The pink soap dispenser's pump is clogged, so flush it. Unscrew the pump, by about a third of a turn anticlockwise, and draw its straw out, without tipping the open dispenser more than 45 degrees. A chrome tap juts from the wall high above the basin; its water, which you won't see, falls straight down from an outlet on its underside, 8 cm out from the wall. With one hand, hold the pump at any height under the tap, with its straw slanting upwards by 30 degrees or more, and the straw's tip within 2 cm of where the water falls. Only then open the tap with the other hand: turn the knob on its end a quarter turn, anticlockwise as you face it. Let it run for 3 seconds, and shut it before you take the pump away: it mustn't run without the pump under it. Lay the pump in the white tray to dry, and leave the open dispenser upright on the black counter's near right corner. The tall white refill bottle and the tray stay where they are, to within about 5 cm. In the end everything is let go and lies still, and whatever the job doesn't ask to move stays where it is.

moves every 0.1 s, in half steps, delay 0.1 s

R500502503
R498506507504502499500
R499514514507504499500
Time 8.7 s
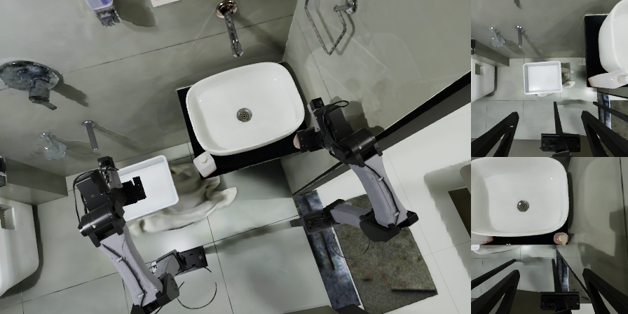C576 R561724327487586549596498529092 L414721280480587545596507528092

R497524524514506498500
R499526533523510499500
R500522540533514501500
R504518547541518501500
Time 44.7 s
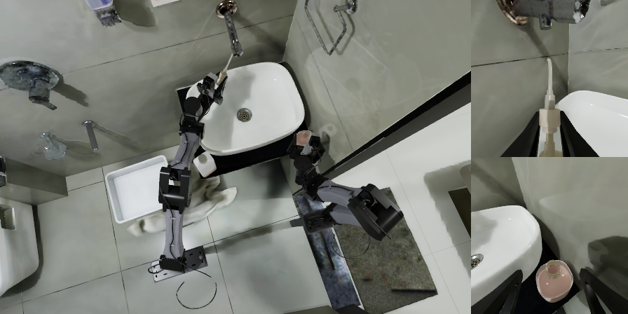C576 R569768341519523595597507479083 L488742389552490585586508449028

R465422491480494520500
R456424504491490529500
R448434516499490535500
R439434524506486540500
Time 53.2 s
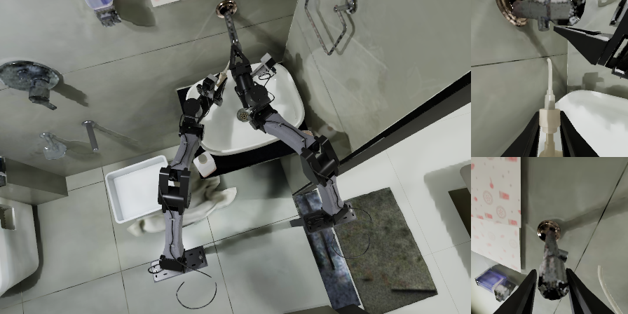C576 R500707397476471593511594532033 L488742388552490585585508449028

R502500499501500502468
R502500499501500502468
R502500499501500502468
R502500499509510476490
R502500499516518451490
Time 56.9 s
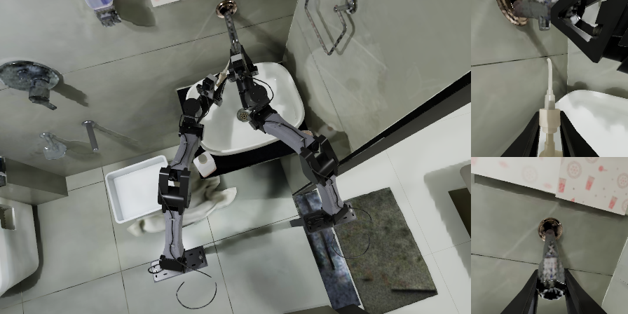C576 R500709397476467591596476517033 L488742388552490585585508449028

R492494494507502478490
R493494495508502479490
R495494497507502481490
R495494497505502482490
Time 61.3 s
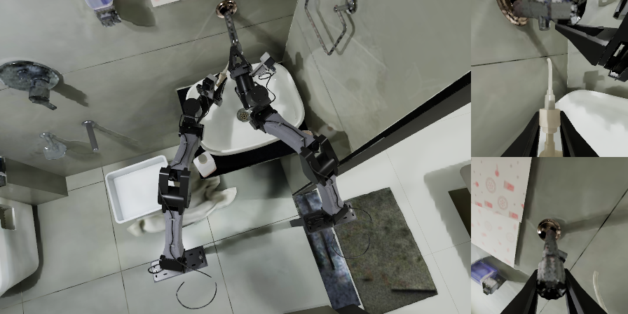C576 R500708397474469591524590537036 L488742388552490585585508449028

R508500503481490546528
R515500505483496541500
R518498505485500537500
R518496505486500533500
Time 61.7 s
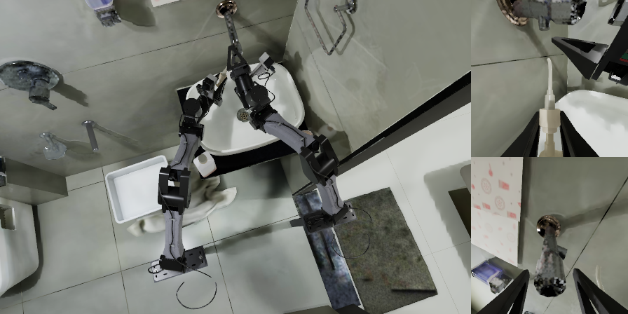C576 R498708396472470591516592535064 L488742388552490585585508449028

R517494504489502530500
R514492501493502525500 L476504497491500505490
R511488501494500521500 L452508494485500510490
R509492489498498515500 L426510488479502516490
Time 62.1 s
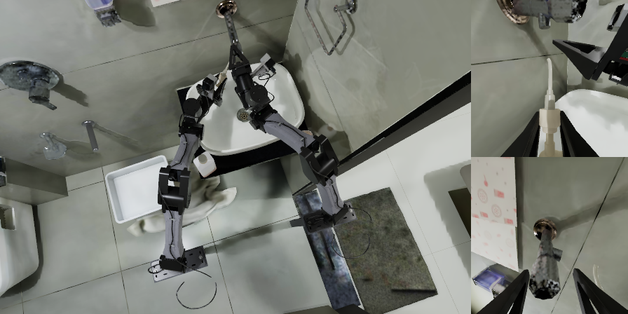C576 R500709397475472593510594531064 L487743388552492585585507448028

R509494476499498511500 L409502481479502518490
R511498467501498507500 L407488470480504520490
R509494468502498506500 L444466467490506516490
R517490450505498503500 L454460460492508515490
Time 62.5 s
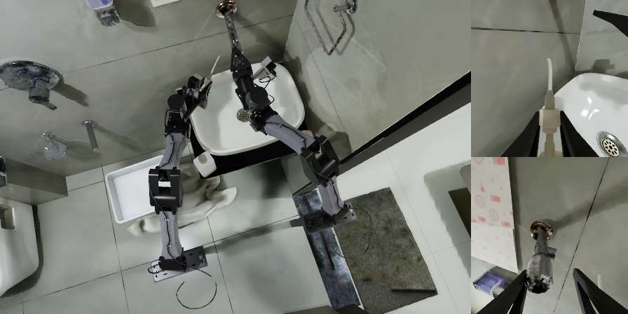C576 R501712395476475594507596527064 L469751389550510586586505449028

R526492435504498499500 L453468453490510516490
R534496417505498496500 L441482448486510518490
R525490438506498498500 L453478456492508515490
R529484442508498491500 L444482454493504514490
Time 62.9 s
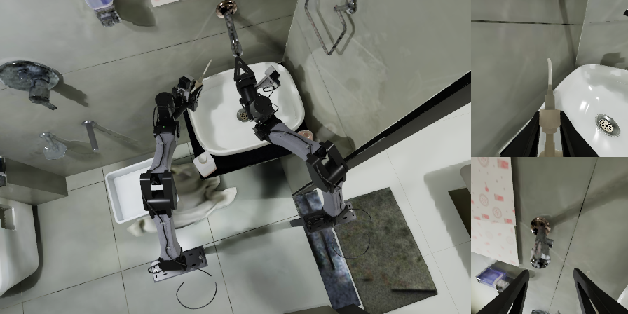C576 R504715386474479594509596525065 L460752385551519584585505447028

R535484443507498483500 L447486448492506515490
R544490432503498476500 L441492442489508515490
R530482447505496482500 L459478453495508512490
R523488453503494476500 L455480449495506512490
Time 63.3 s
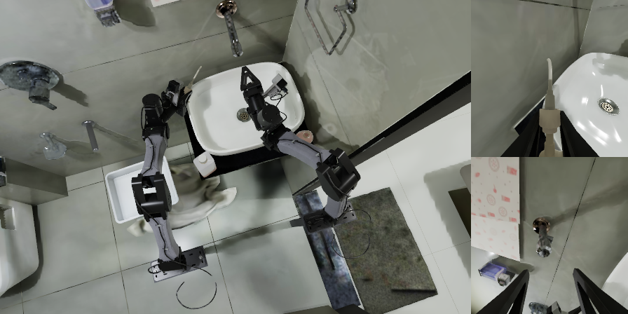C576 R511712378474480594515596525065 L450756381550528582585504447028

R520506459498494470500 L457488445495508512490
R524524455493492461500 L449496436492508512490
R512518465494492468500 L462486448496508511490
R514514467495490467500 L460488445496506511490
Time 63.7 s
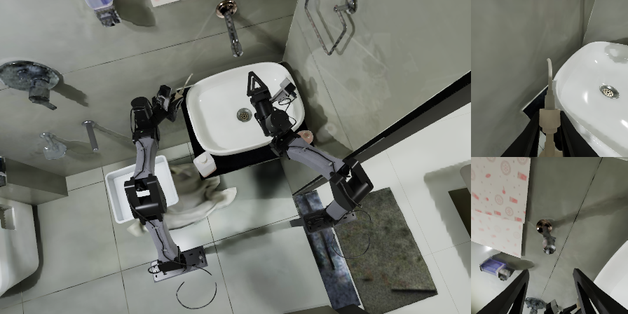C576 R516711372472484595524594523065 L440761375549535580585504447028

R514518467494488466500 L464492441496508511490
R520528462491486460500 L458498433494508511490
R513522470494488468500 L469488447497508508490
R514520477493488471500 L467492444497508508490
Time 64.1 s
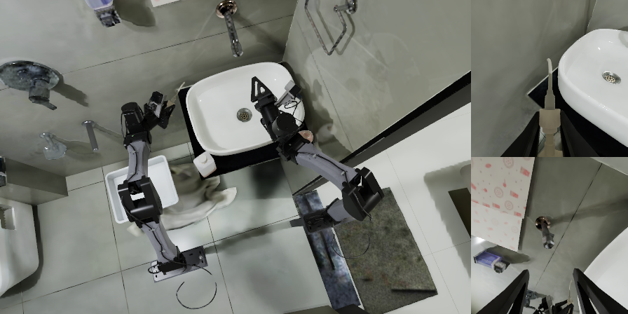C576 R519710368469489594533592521065 L433766370547541578585504447028

R513526481493488471500 L470498439497508508490
R516534478491488468500 L466508428495510510490
R510528481493490474500 L475496442498508507490
R507522483494490478500 L474494443498508507490
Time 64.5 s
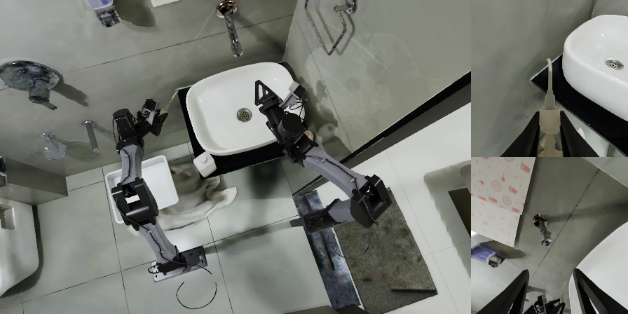C576 R521710365466495594541589519065 L426772364546546576585503447028

R504524486497490481500 L479498439498508507490
R505524488497490481500 L473506430495510507490
R505520490498490486500 L480496441498508504490
R502516493499492487500 L479498439498508504490
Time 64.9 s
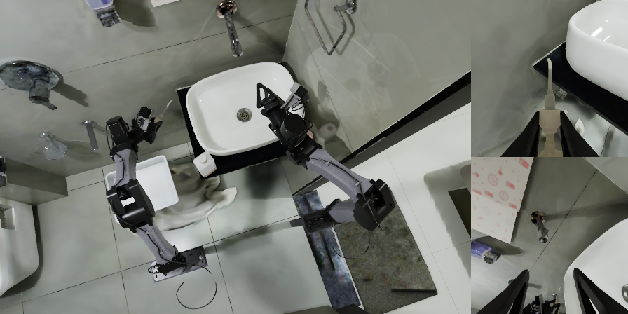C576 R523711363464500593546587518065 L417778356544552574585502448028

R500516494499492490500 L483506435498508504490
R498514494501492492500 L481514426495508504490
R498512494502492493500 L488498441498508504490
R499508496502494493500 L487498440500508503490
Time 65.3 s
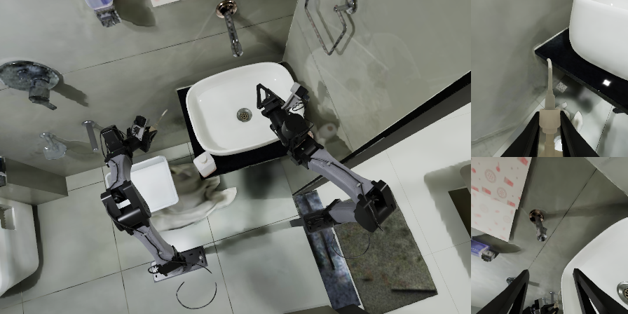C576 R523713363463501593548586518065 L412784350543556571586501448028

L488502438501508504490
L485516425497508503490
L490502440498508501490
L490502440500508503490
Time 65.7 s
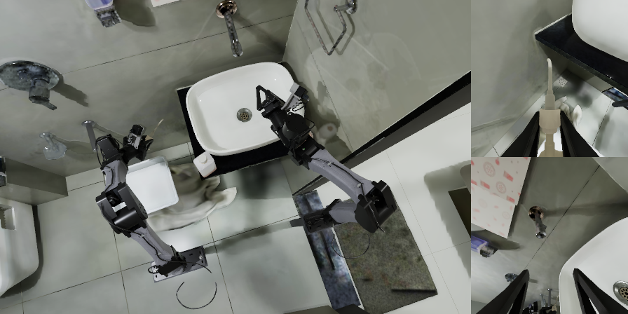C576 R522713362461502592549585520065 L407790342541559570586501449028

L494510436500508503490
L494524423497508500490
L497510439499506498490
L495508440500506500490
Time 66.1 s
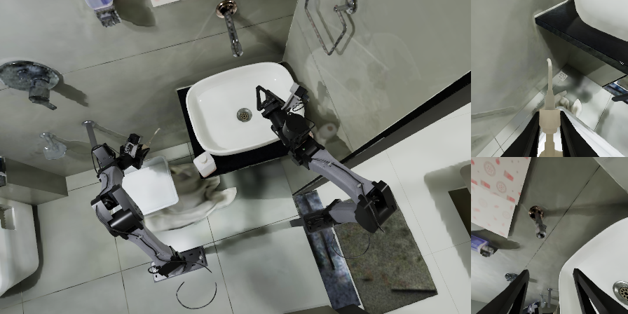C576 R522713362461502592550585520065 L402796334539562568586501449028

L500518436500506500490
L498530422497506500490
L498516440
L495516443501506502490
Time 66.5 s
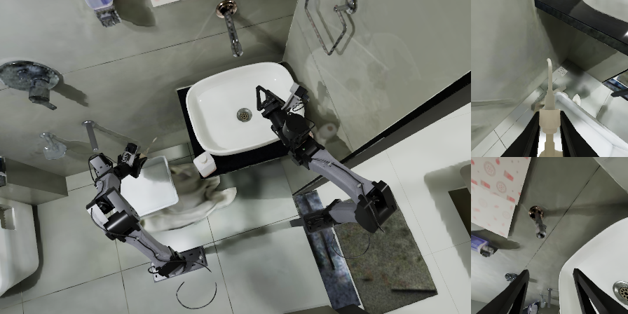C576 R522713362461502592550585520065 L399802325538564567587500451028

L498524438500506503490
L501542422497504500490
L501530438
L500532439500502503490
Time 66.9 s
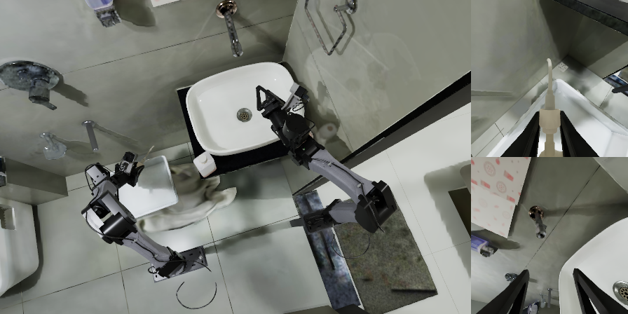C576 R522713362461502592550585520065 L395807317536566566588500452028

L501540438500504503490
L501554422497502503490
L500544439
L504554444497502503490
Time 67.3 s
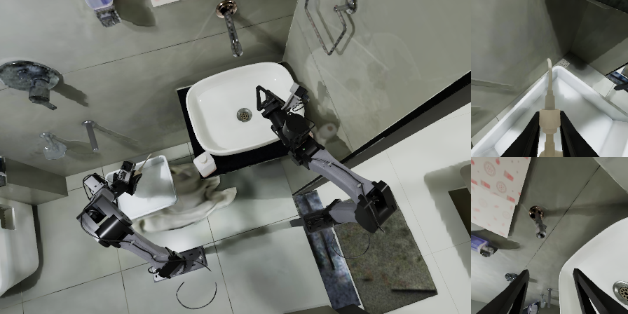C576 R522713362461502592550585520065 L392812309533566567589502454028

L509566450498504504490
L511578445495502504490
L512564453
L511556467
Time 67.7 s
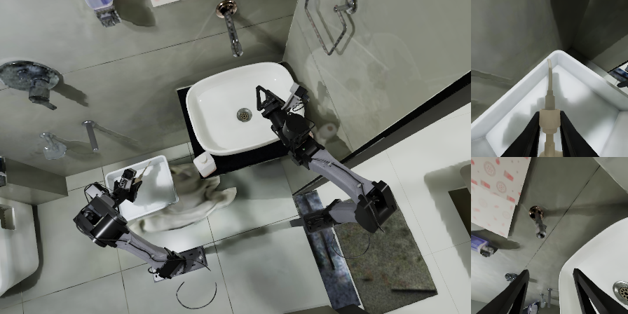C576 R522713362461502592550585520065 L390822301531568566590502456028

L513548481
L515550484
L517542483
L512532487
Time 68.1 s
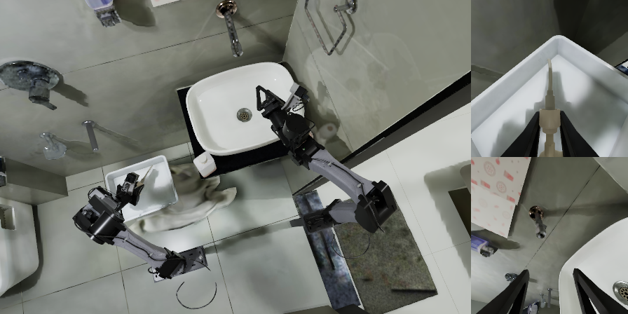C576 R522713362461502592550585520065 L390829300531568566589503455028

L508524491
L508524491
L508522491
L506518492
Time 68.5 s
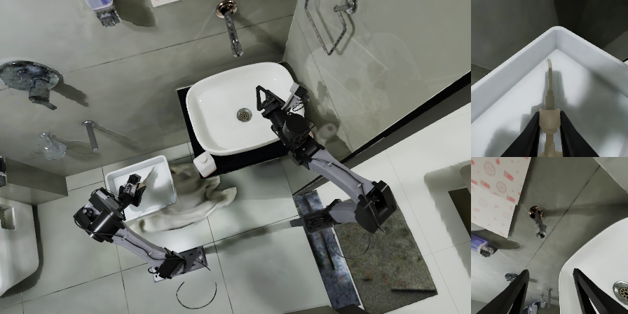C576 R522713362461502592550585520065 L391833300531568566589503455028

L505516493
L505516493
L505514493
L506510492
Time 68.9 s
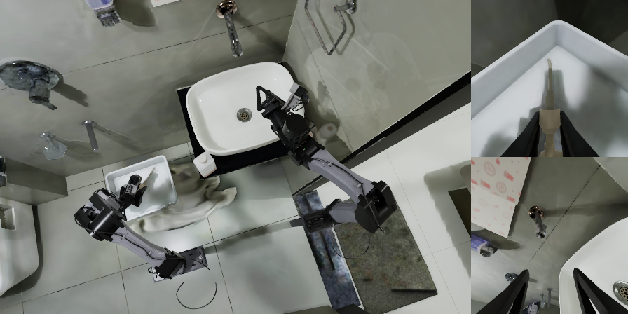C576 R522713362461502592550585520065 L391836300531568566589503455028

L506504492
L506502492
L506502492
L508502491
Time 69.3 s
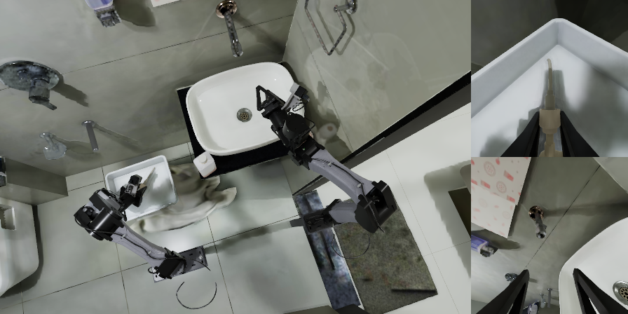C576 R522713362461502592550585520065 L391836300531568566589503455028

L508502491
L508502493
L509502495
L509502495
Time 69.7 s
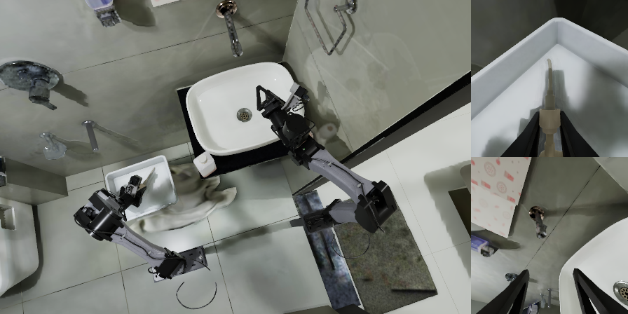C576 R522713362461501592549585520065 L390836300530568566589505454028

L509502495
L509502495
L509502495
L509502495
L509502495499500498530
L507500496499500498530
L504500499499500498525
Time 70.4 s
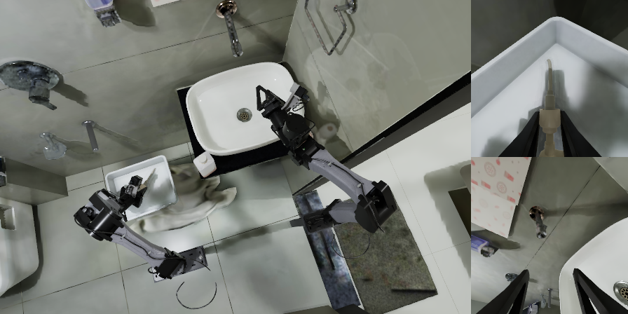C576 R522713362461501592549585520065 L391836299531568566589504454043

hold
hold
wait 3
L496486498
L495474497
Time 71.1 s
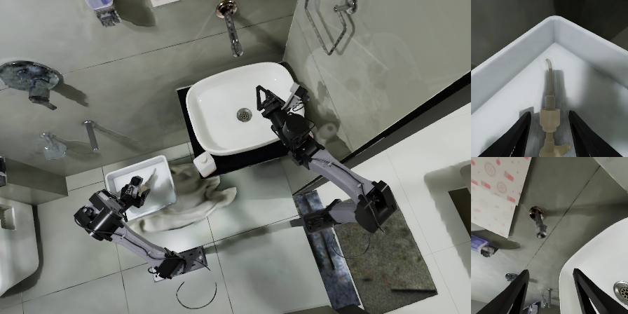C576 R522713362461501592549585520065 L392836299531568566589504454056

L493450492
L486424491
L478386487504500505500
L474362483505500506500
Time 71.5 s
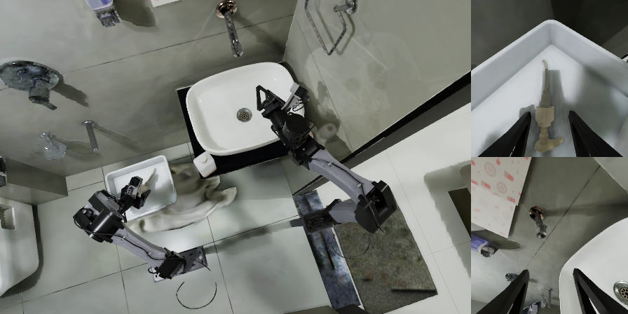C576 R522713362461501592549585520065 L391830297532569565589502454056

L480354477
L489354472
L500380473
L504402478
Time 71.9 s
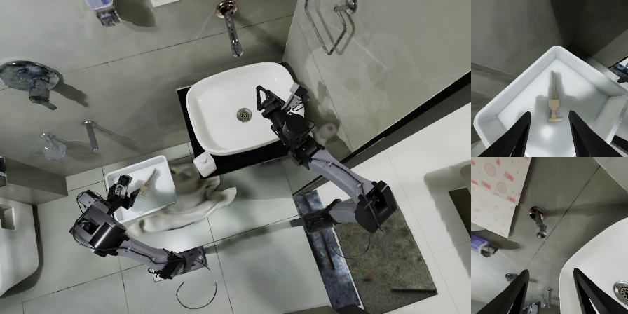C576 R522713362461501592549585520065 L387812295529569566589505455056

L502434487
L497454497
L493464504505502503500
L488466508507502505500
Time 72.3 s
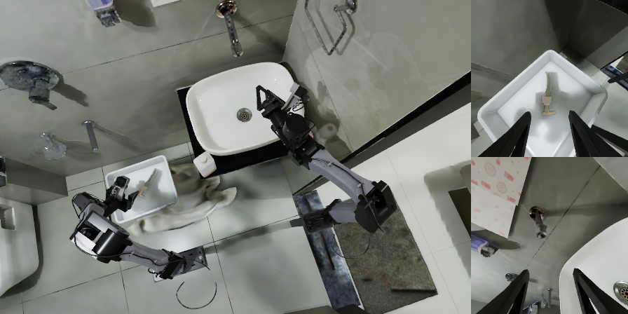C576 R522713362461501592549585520065 L389806292533570564589500454056

L484464509508502506500
L484464509509502508500
L484468509509500508500
L491476508507500505500
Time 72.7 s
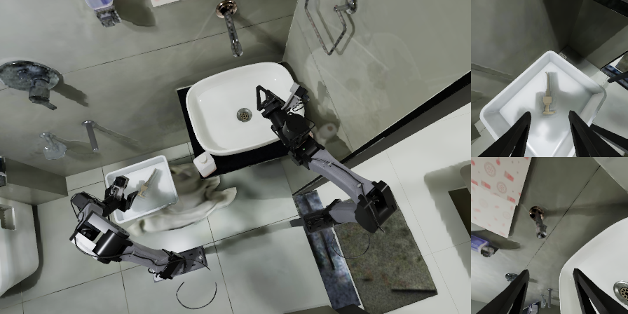C576 R522713362461501592549585520065 L388803292531570565589503454056

L497488505
L501498504
hold
hold
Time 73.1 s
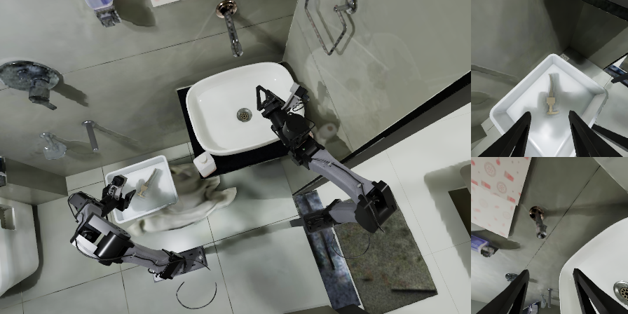C576 R522713362461501592549585520065 L387801293531569566589505454056

hold
hold
hold
hold
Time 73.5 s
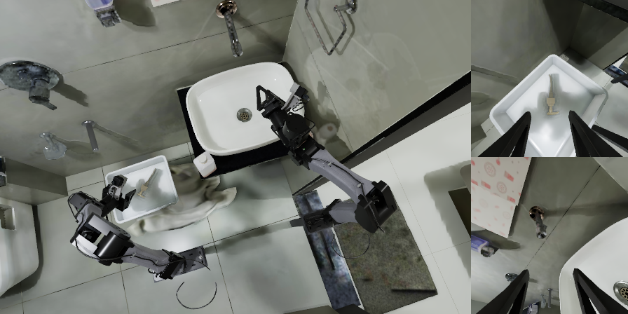C576 R522713362461501592549585520065 L387801293531568566589504454056

hold
hold
hold
hold
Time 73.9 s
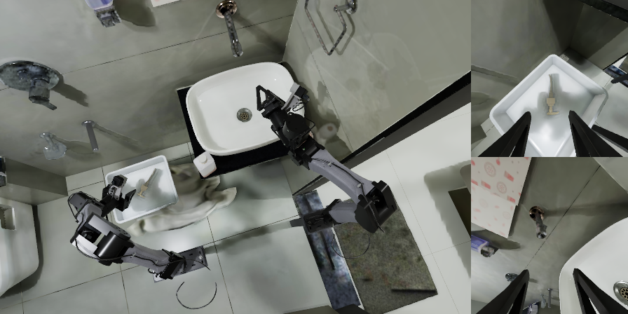C576 R522713362461501592549585520065 L387801293531568566589504454056

hold
hold
hold
hold
